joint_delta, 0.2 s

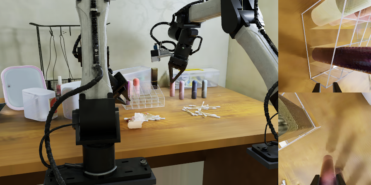R joints 11 136 127 -71 -14 -52, 487 -95 85, 12 26 -96, 90 -44 -1, 20. L joints -3 106 54 -5 36 -20, 398 106 38, 41 -61 -68, -7 -76 64, 15. Camera -484 261 292, 94 -22 -25, -22 -97 0

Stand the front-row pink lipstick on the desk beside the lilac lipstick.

R496513488511499500496 L500500500500500500498
